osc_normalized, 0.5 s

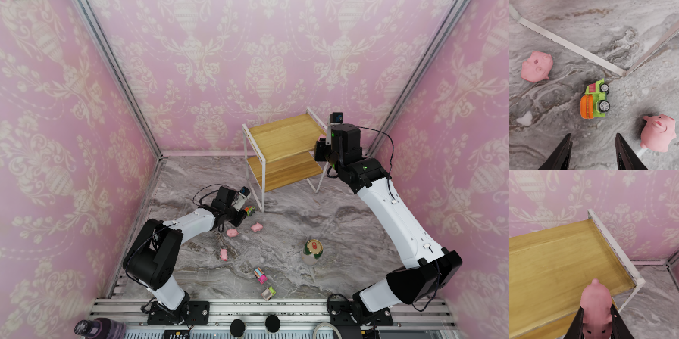R 446 -188 381, 90 2 -43, 1 -100 -2, 24. L 355 107 58, 45 -40 -80, -64 -77 2, 43. Camera -101 42 906, 63 1 -77, 0 -100 -1

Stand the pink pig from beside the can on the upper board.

[0.000, 0.000, 0.000, 0.002, -0.003, -0.004, 1.00, -0.003, -0.002, -0.001, 0.000, 0.000, 0.000, 0.08]
